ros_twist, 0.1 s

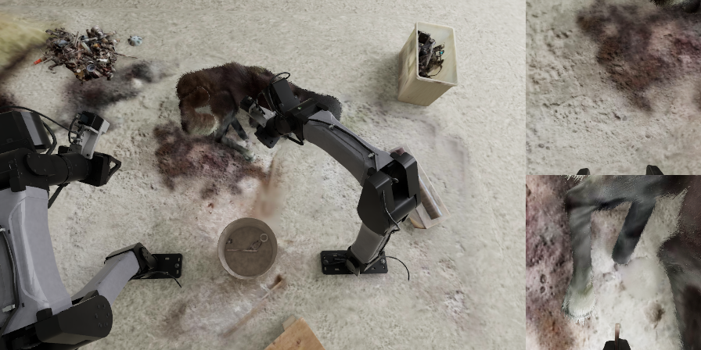R 384 -29 129, 30 39 -87, 82 -57 2, 3. L 237 346 241, 47 -15 -87, -29 -96 1, 36. Camera -8 1 818, 34 -4 -94, -2 -100 4

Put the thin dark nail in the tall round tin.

right_twist: {linear: {x: -0.132, y: 0.019, z: 0.041}, angular: {x: 0.02, y: 0.00, z: 0.03}}
right_gripper: {position: 0.000}
left_twist: {linear: {x: 0.000, y: 0.000, z: 0.000}, angular: {x: 0.00, y: 0.00, z: 0.00}}
left_gripper: {position: 0.037}
